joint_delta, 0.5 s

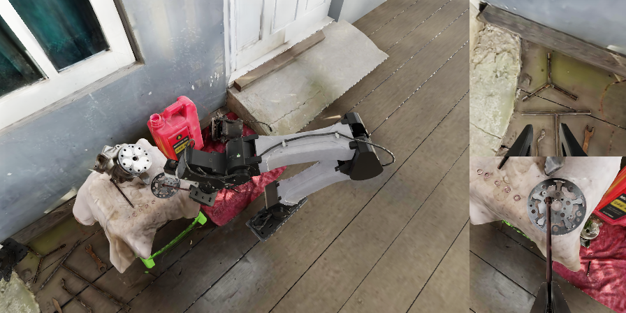R joints 51 56 46 -49 11 15, 174 -122 359, 45 28 -85, 55 -83 2, 5. L joints 11 120 66 -7 -4 -8, 449 408 181, 45 17 -88, 34 -94 -1, 29. Camera -120 -17 1014, 39 -34 -85, -66 -75 -1

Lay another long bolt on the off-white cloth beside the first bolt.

R680679637507663745495 L500500500500500500501
